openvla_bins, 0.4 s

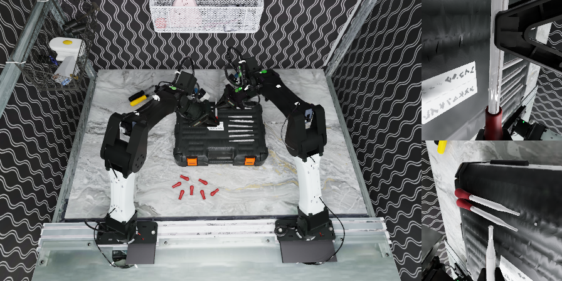R 29 -134 999, -77 32 56, 64 37 67, 5. L 16 -69 963, 75 35 57, 67 -40 -63, 10. Camera 944, 2 -48 -88

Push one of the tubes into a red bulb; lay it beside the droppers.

128 128 128 128 128 127 0 129 127 128 128 129 128 0
